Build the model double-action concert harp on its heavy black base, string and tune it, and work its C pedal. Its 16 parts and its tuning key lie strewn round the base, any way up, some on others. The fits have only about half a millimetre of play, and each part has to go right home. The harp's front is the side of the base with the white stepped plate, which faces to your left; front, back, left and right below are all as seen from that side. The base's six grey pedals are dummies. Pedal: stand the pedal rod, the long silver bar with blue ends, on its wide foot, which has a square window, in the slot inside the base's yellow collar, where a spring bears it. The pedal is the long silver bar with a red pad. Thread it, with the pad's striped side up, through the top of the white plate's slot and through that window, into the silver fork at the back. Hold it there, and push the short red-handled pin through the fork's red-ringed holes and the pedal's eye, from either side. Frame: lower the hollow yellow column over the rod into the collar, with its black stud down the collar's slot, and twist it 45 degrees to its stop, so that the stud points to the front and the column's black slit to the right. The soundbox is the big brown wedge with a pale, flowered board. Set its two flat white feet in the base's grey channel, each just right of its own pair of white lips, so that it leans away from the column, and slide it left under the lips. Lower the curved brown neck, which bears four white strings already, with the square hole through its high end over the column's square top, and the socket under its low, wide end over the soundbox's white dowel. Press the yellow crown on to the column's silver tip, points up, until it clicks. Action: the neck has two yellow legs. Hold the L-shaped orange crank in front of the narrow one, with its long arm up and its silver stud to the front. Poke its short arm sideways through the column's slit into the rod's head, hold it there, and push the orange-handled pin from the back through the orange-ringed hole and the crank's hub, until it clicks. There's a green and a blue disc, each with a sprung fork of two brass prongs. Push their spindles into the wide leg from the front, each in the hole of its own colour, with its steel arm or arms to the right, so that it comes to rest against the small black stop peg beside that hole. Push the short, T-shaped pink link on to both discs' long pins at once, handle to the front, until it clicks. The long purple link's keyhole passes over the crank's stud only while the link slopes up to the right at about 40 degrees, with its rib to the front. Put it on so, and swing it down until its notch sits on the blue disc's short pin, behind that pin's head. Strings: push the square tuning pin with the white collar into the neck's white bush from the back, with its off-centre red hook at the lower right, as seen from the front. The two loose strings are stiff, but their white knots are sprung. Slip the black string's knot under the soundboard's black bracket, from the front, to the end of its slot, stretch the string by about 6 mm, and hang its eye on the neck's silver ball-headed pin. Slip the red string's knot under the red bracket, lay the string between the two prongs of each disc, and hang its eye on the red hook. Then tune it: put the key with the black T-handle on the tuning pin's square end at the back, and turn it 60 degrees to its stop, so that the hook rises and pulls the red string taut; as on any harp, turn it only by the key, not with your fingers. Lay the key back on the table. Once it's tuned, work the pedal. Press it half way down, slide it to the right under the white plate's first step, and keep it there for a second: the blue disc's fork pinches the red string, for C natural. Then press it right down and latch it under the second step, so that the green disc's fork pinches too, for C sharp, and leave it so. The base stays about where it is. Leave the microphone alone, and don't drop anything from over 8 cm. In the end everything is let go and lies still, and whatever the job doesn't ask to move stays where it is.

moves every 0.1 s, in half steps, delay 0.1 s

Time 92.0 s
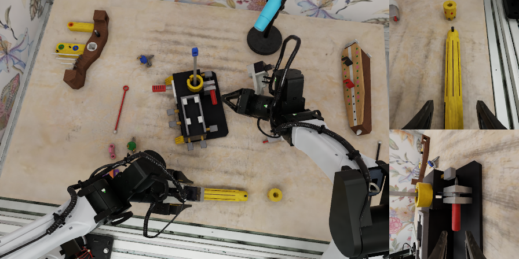C576 R522676316422550538557582510022 L499673250572569494492499400052

L495530505503496508500
L495524509503496508500
L495524509503496506500
L495524509503496508500
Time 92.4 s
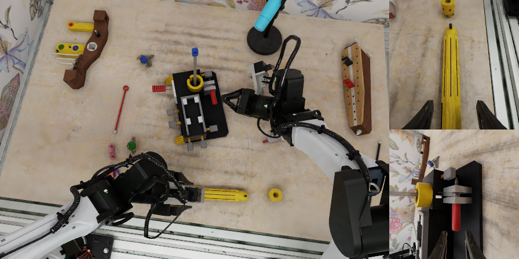C576 R522676316422550538557582510022 L499675249571570493492499400052

L495522509503496506500
L495518507505496505500
L497510504
L499504504
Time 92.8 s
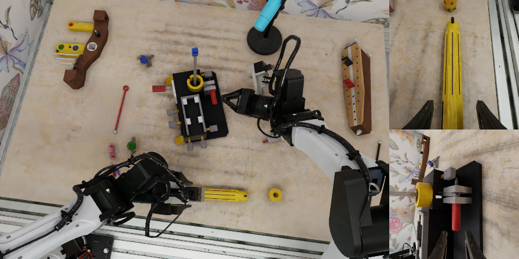C576 R522676316422550538557582510022 L498677250570572495493499400052

hold
hold
hold
hold
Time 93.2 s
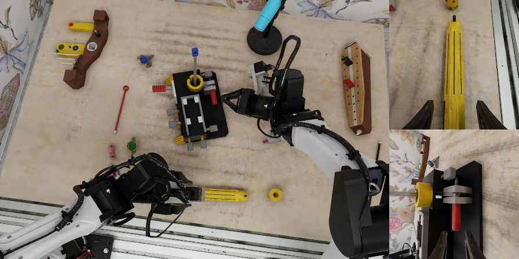C576 R522676316422550538557582510022 L498677250569572496494501400052

L508510501
L516520502498498500500
L522526501
L526522501
L529516502
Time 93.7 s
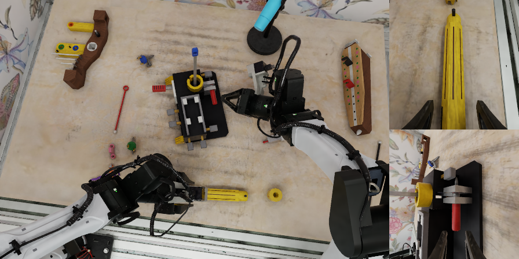C576 R522676316422550538557582510022 L500681250568573495494499400052

L527512505
L521504505
L519502506
L521500505
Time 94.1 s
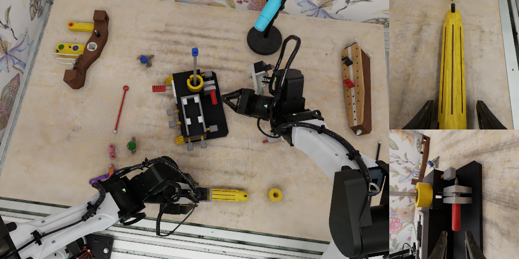C576 R522676316422550538557582510022 L503685250568573495494499400052

L521504503
L521504503
L523502505
L523498505
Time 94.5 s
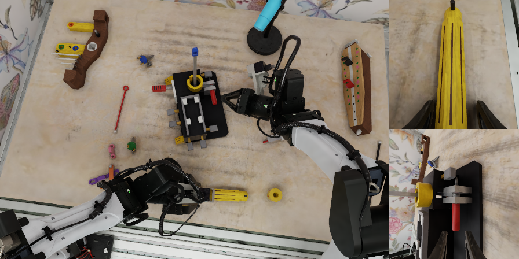C576 R522676316422550538557582510022 L504687250568573495494499400052

L519496506
L513496504
L509496505
L506496503
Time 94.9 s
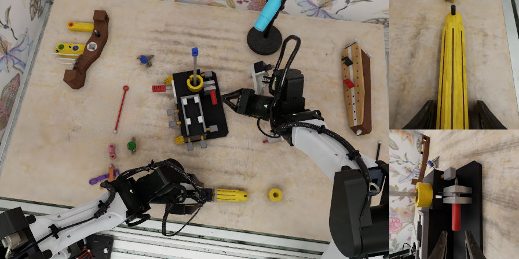C576 R522676316422550538557582510022 L506687250569572496494500400052

L506496503
L506496503
L504496501
hold
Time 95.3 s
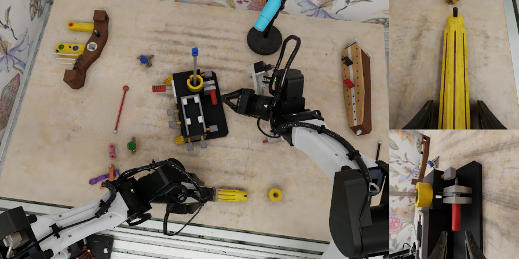C576 R522676316422550538557582510022 L507687250569572497495500400052

hold
hold
hold
hold
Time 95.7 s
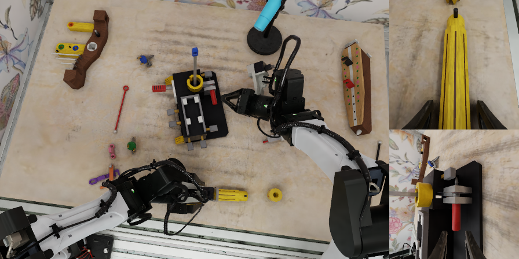C576 R522676316422550538557582510022 L507687250569572496495500400052

hold
L500498500502502500460
L502498500502502500460
L502498500502502498467
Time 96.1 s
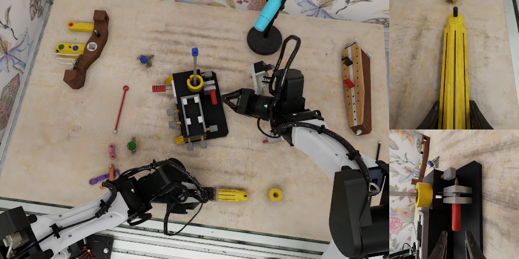C576 R522676316422550538557582510022 L507687250569572496495499400032

L502498502502502498471
L502498502502502498471
L502498500500500498471
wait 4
L500478502
L499458504
L500436512500496498490
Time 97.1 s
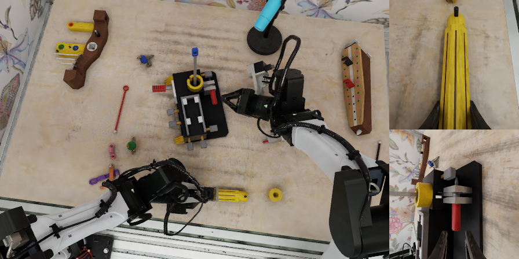C576 R522676316422550538557582510022 L506687250569573496495499400030

L503418522497492496490
R518488482505494495500 L504422530486482500490
R536474465509488493500 L497438535472474504490
R551462447515484492500 L490458528464470505490
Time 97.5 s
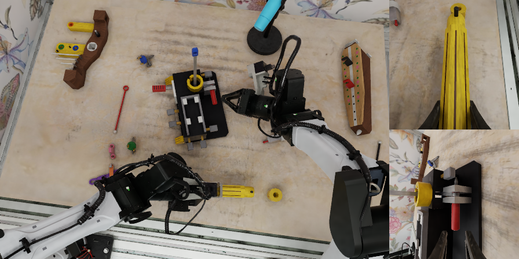C576 R524676316422550538558581512022 L509675253571570499499499400030

R556456432517480492500 L486470518462472505490
R550460423517476492500 L489474510462474505490
R528480436509480495500 L493476507472480502490
R528484434509480495500 L497474510474480499490
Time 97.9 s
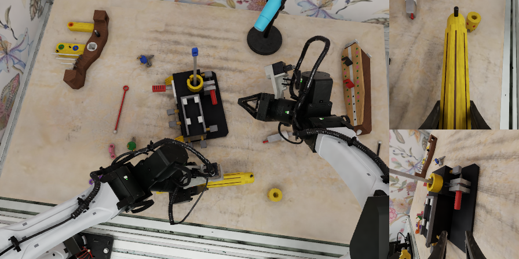C576 R534666310423550539561576524022 L508671257569572497512485402030

R533484427510480497500 L495476511472478500490
R542476418514480496500 L498470514470476500490
R532478433512484498500 L498474512476480499490
R530474436514484498500 L498476512474480499490
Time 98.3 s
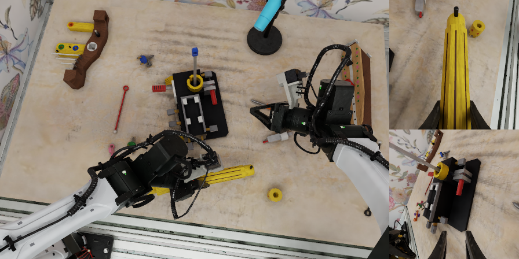C576 R541662302422549539562571534022 L509668259570572496521475406030

R531476429516484498500 L495480511470480502490
R538472420518484498500 L498476514468478502490
R530478434514486500500 L500482512474482501490
R528476436516488498500 L497486510472482502490
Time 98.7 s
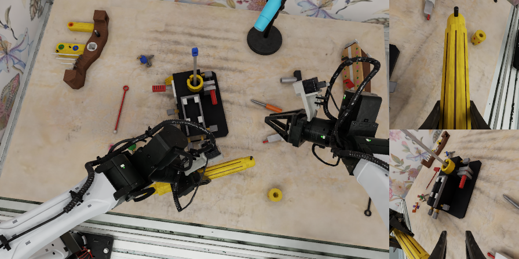C576 R549655295422548541563563545022 L509664261570571496529465411030

R527478430518488498500 L493488511468480504490
R534474419520490497500 L496484515466476502490
R524478436516490500500 L496486513474480501490
R522476439518492500500 L495484509470480502490
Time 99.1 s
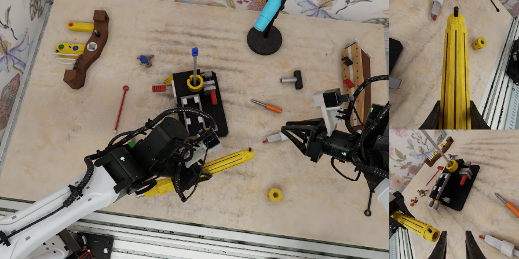C576 R556649288424545546565553554022 L509662263570571494537456418030

R524478434520492497500 L495484511466478502490
R525476430520494497500 L498480516466478502490
R533468427526498495500 L498476518464474503490
R530468425529498494500 L496476517460472503490
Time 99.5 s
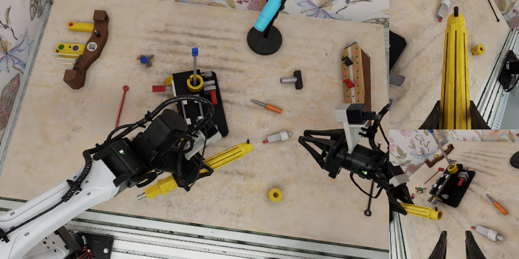C576 R563643281427543553568541561022 L510659266571570492545447428030

R520480435522498497500 L496480513464476503490
R518478437524500495500 L494478515460472503490
R522476437527504490500 L494476517454470504490
R509486448518500496500 L496482513462476503490
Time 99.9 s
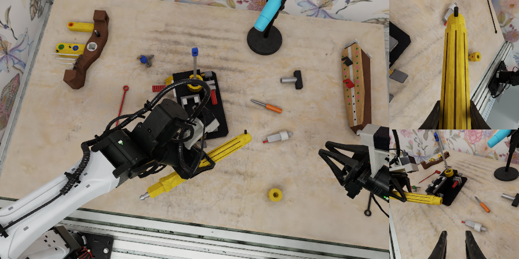C576 R571637273433539563574523563022 L510656269571569491553438442030

R514480450521504493500 L494478515460474503490
R514482450521504491500 L494478515456472504490
R506480451526502486500 L495470521450468505490
R489482459528494482500 L495464525448466505490
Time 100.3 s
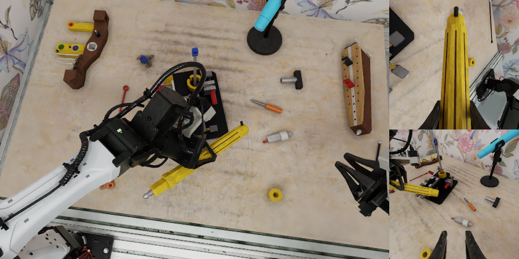C576 R577632266442536573580504560022 L511652272572568489560430460030

R455496484522478481500 L493462523446464505490
R440506506517468480500 L493464521446464505490
R427514528513466478500 L490466519446466505490
R427518544513468476500 L490470519448468505490
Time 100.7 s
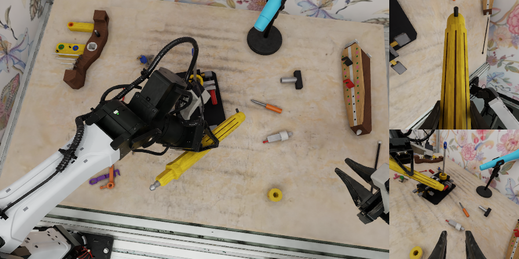C576 R572628264440533573572483568022 L512645278574566488565425485030

R449520539510480481500 L491478511458474504490
R456518546510490485540 L491482507462478505490
R453522553508496487540 L491484505466480504490
R439522560510496485528 L491480511466480502490
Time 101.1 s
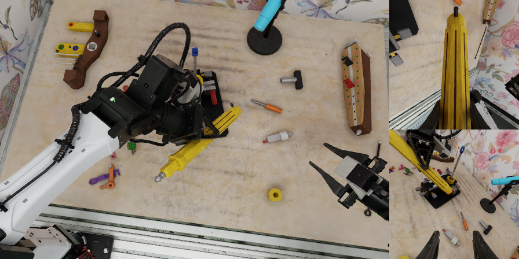C576 R561628270434535566557466575050 L512641281575565486566425505030

R458516550507500491507 L491486509472484502490
R463516553511508492500 L491486509474486501490
R457516556517512494500 L493486507474486501490
R437518561521510493500 L493482509472486502490
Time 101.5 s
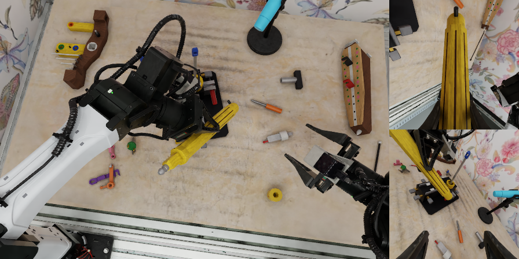C576 R552629277434535566550456574067 L512639283575564486566426517030

R458512550516512496500 L491486507478488501490
R463504553522520501500 L491486507476488501490
R455500554527524505500 L491486507474486501490
R446504550527522506500 L493484509474486501490
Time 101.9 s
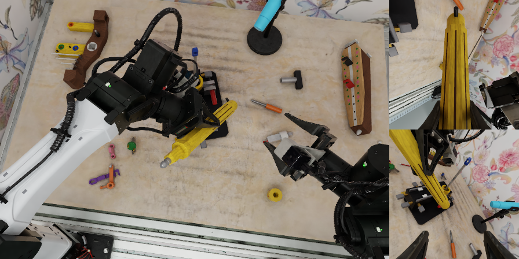C576 R542631283436530571549445567067 L512636285576563486565428525030

R442498550530528514500 L492480513472484502490
R446488551537536521500 L492478513468482502490
R447484543536540531500 L490476515466480500490
R455476538534544542500 L490476513464478501490
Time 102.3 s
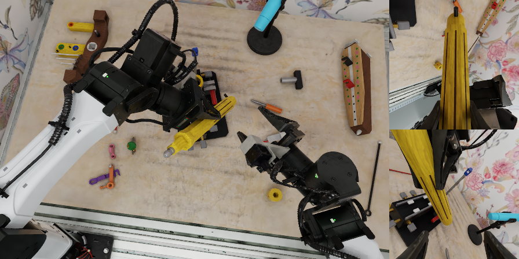C576 R529634289441519578554438556067 L512633288577562486562430536030

R470466532531544550500 L487476512464478501490
R479458525528544557500 L490476513462478501490
R484460518524540559500 L488474516460478501490
R485464510520534558500 L488472518460476501490
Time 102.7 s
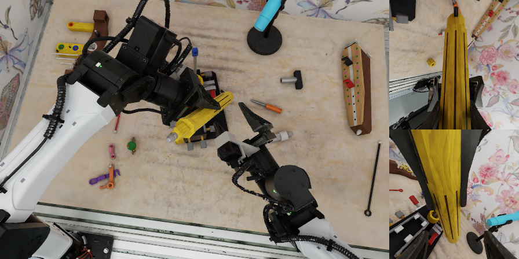C576 R519634293452501588571442539067 L512628291579560487557435550030

R486468514517526550500 L486470518456476500490
R486466518514520543500 L486468516456476500490
R492462517511514535500 L487476512462480499490
R499470508507508525500 L487480508464484499490
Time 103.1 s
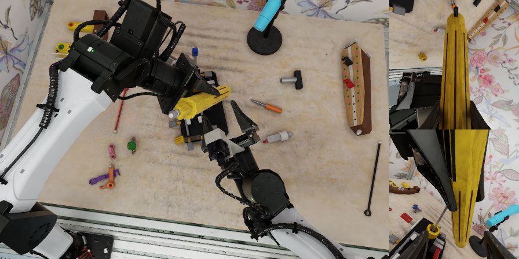C576 R514632295463487592584453527067 L511623295581557488550442564030

R504484499504506518500 L488484504466486499490
R504496499502504512500 L489484506467486498490
R500502498499502510500 L489486506472488500490
R498504498499500508500 L490490503476490499490
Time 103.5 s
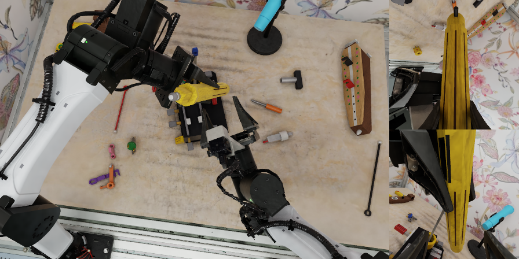C576 R515629296467482593588457523067 L511620297583555488545448573030

R498506498499500506500 L490490503476492499490
R498504498 L488492504476492499490
L489488506476490499490
L488492504478492499490
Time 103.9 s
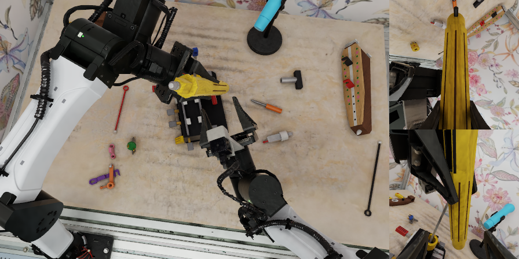C576 R515629296468481593589460523067 L511618299583554488542452577030

L490496499482494498490
R500504500 L492500497484496500490
R500504500 L492502497486498500490
R500504500 L492504497486498500490
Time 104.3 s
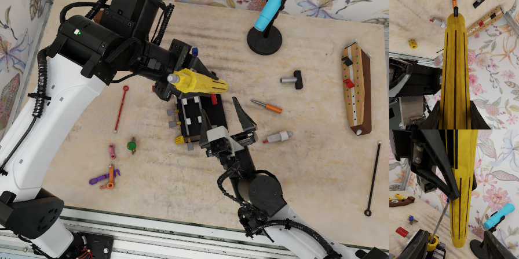C576 R515629296468481593589461523067 L510616299584553488540455579030

R500504500 L492502497488498500490
R500504500 L494502497490498499490
R500504500 L496500497492500501490
R500504500
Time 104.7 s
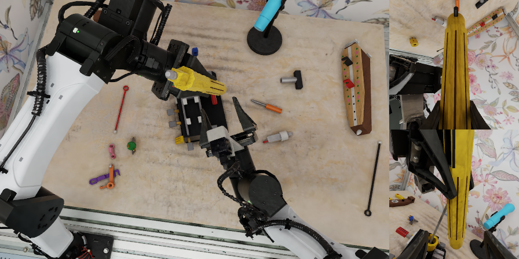C576 R515629296468481593589461523067 L509617299584552486540458582030

hold
hold
hold
hold
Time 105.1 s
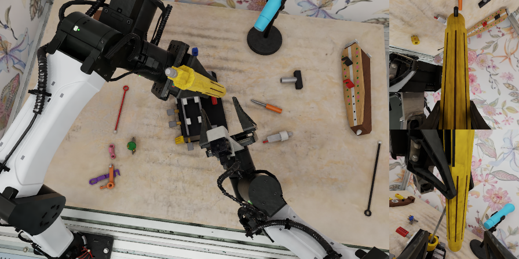C576 R515629296468481593589461523067 L509617299584552485540460583030

hold
R501502510
R501502522496500501500
R498498529
R492490531
R492484529
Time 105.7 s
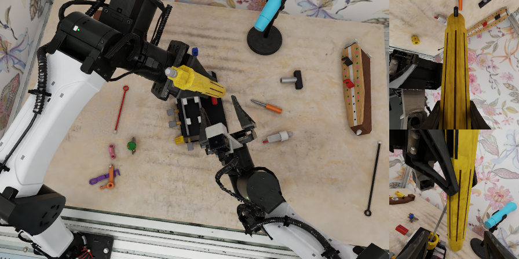C576 R514630298468483593589460523067 L509617299584552485540460583030

R490486528
R492488527
R492488527
R495490521
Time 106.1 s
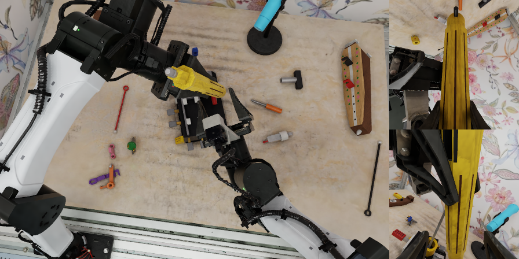C576 R513629301468483593589461523067 L509617299584552485540460583030

R494490519
R492488519
R494488519
R495486521
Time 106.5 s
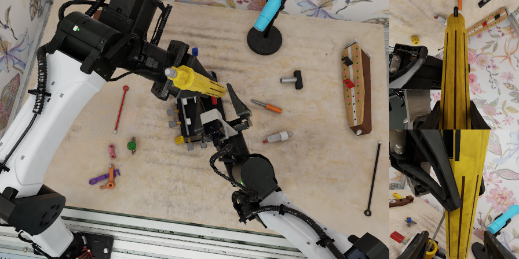C576 R512629304468483593589460524067 L509617299584552485540460582030

R495488521
R495488521
R496490515
R499490510
